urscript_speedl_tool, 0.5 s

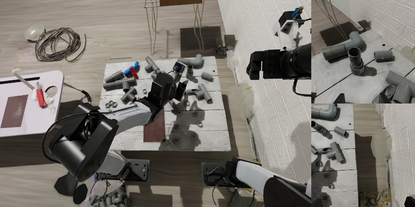R 267 395 260, 1 89 45, 100 1 -5, 95. L 47 588 361, 53 44 73, 81 0 -59, 41. Camera 700, -10 91 40, 99 11 0

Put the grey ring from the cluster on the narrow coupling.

speedl(in_tool([0.000, 0.000, 0.000, 0.00, 0.00, 0.00]), a=5) # right
rq_move(0) # right
speedl(in_tool([-0.022, 0.025, -0.018, -0.05, -0.32, 0.03]), a=5) # left
rq_move(143) # left
